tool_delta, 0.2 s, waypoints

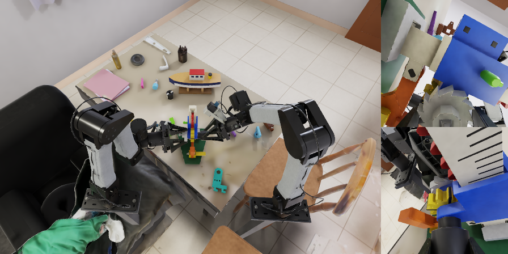R 54 766 439, -89 41 -19, 2 46 89, 36. L -28 765 435, 98 10 19, 0 -89 46, 55. Camera 857, 0 85 53, 100 1 0

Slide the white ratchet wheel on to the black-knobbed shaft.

R500500500499500501464 L501499498500500499508
